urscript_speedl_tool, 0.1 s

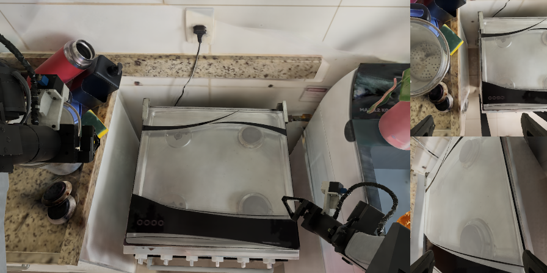R 244 786 208, -49 55 68, 68 72 -9, 93. L -265 478 251, 3 88 48, 100 -2 -4, 93. Camera 779, -1 88 48, 100 1 0

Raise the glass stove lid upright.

speedl(in_tool([-0.031, 0.046, 0.028, -0.02, -0.01, 0.02]), a=5) # right
rq_move(0) # right
speedl(in_tool([0.000, 0.000, 0.000, 0.00, 0.00, 0.00]), a=5) # left
rq_move(0) # left
